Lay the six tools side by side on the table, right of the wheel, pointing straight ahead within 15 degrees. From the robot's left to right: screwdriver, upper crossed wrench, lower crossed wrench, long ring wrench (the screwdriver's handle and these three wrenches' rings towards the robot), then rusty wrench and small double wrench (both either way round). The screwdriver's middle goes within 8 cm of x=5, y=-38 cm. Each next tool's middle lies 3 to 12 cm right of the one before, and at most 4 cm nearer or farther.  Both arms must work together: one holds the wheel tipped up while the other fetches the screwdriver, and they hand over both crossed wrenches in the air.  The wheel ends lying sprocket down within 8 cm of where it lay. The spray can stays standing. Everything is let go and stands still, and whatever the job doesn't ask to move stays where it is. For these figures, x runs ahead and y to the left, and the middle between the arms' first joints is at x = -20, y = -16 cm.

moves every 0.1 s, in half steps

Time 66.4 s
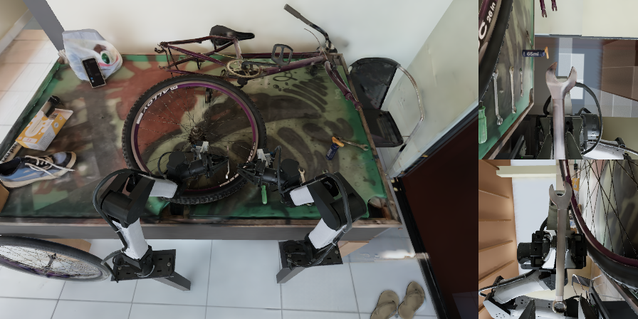C557 R500697366404501527500600497033 L491699377593503536502400504009

L500494498
L500496498
hold
hold
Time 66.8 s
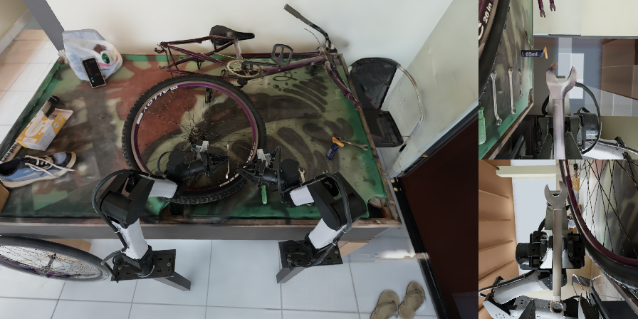C557 R500697366404501527500600497033 L491698377593502536502400502009

hold
R486500503
R474500504498500500500
R455498510
R442498521
R447500527
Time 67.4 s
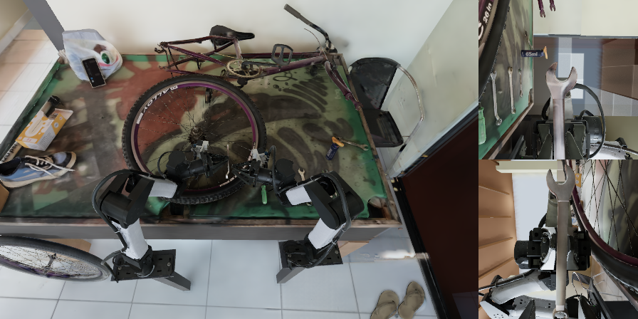C557 R494696366403501525500600498033 L491698377593502536502400502009

R461506529494506499500
R476506524494506499500
R482506520496504500500
R486506517496504500492
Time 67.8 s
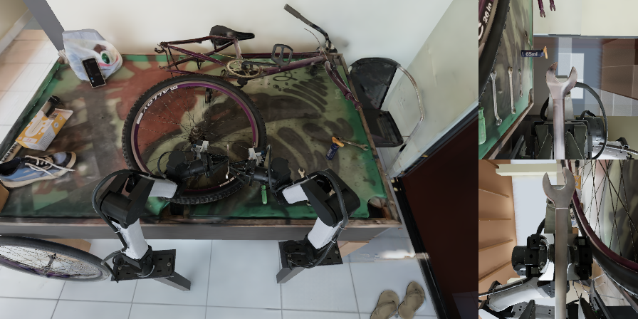C557 R491696367403501526500600497032 L491698377593502536502400502009

R487506515498502498492
R487504513498502500470
R487502513498502500473
R491500509500502500491
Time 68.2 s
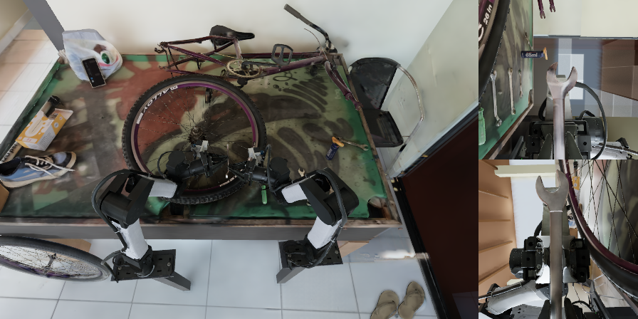C557 R491697368404502526500600496009 L491698377593502537501400502009

R491500507500502500491
R493498505500502500491
R496500504 L502502496
R498500502 L505502494
